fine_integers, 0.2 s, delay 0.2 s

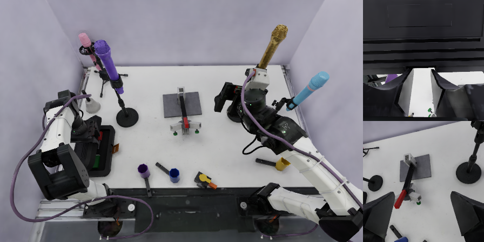R 289 -149 335, 91 16 -37, 4 -95 -31, 92. L 251 372 134, 4 8 -100, 100 4 5, 31. Camera -157 12 948, 51 1 -86, -1 -100 -1
28926,-14924,33459,-23776,1950,-15649,9220,25123,37168,13371,-21521,-22515,-1335,3118

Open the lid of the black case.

28932,-14927,33483,-23769,1954,-15657,9220,24248,39006,14794,-22366,-22160,361,5957
